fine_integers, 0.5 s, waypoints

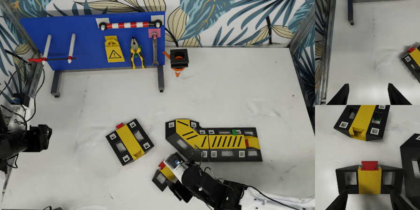R 169 -40 55, 47 54 -70, 76 -65 0, 64. L 252 357 218, 57 -1 -82, -1 -100 0, 58. Camera -10 -2 861, 48 2 -88, 1 -100 -2
16862,-3968,5496,-23898,-10936,-10056,6386,25209,35656,21759,29917,-117,9388,5794

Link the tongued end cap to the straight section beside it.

17862,-3123,4156,-23978,-10920,-9986,6342,25210,35648,21761,29904,-128,9389,5840
